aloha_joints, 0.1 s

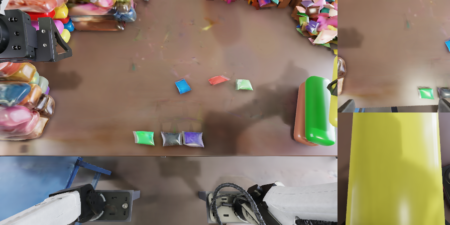R joints -50 99 75 -32 -14 -22, 318 -524 153, 54 -26 -80, -40 -92 3, 69. L joints 12 77 96 -79 10 9, 293 252 320, 52 -5 -85, 0 -100 6, 93. Camera 55 -1 549, 42 1 -91, 1 -100 0
[0.214, 1.351, 1.681, -1.379, 0.166, 0.158, 0.99, -0.866, 1.725, 1.305, -0.557, -0.243, -0.382, 0.73]

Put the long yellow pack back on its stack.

[0.219, 1.352, 1.701, -1.468, 0.102, 0.196, 1.00, -0.871, 1.792, 1.243, -0.483, -0.255, -0.390, 0.30]
